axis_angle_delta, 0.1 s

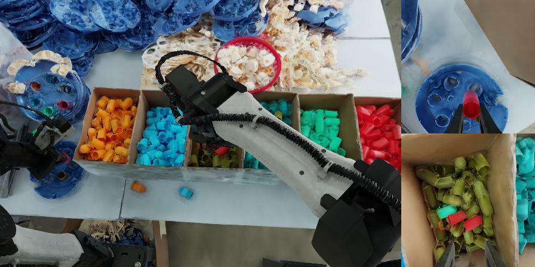R 298 6 168, 22 -9 -97, -13 -99 6, 35. L 236 421 79, 26 -17 -95, -58 -82 -1, 18. Camera 60 1 777, 36 7 -93, 9 -99 -4

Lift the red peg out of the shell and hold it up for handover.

right position: 0.5 1.5 1.0; rotation: 0.21 -0.33 0.92 17.3; gripper: 3.6
left position: 0.0 0.0 0.0; gripper: 1.5
